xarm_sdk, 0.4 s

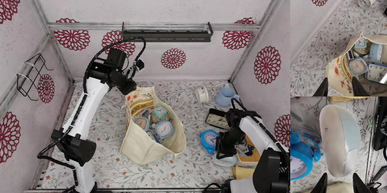R 177 -292 100, -20 22 -95, -94 25 25, 42. L 410 118 321, 49 -35 -80, -75 -63 -18, 41. Camera -128 62 891, 64 -1 -77, -1 -100 0
right.set_servo_cartesian([176.6, -291.8, 99.9, 165.1, 9.0, -107.1])
right.set_gripper_position(381)
left.set_servo_cartesian([410.3, 118.4, 321.2, -167.3, -35.1, -57.5])
left.set_gripper_position(373)

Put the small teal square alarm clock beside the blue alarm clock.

right.set_servo_cartesian([177.7, -285.3, 145.7, 172.6, 9.7, -90.4])
right.set_gripper_position(525)
left.set_servo_cartesian([407.6, 125.8, 324.4, -167.4, -35.1, -57.1])
left.set_gripper_position(375)
